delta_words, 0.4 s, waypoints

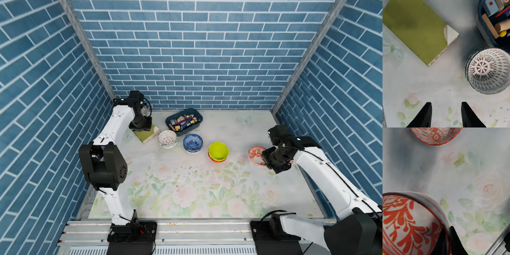R 366 639 300, 10 98 18, 38 13 -92, 7. L -240 618 492, 0 96 29, 100 0 -1, 38. Camera 796, 1 77 63, 100 -1 0

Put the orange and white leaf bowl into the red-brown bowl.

R right 120 up 4 away 44 tipaway 3 cw 22 close 7 L right 0 tipaway 0 open 1
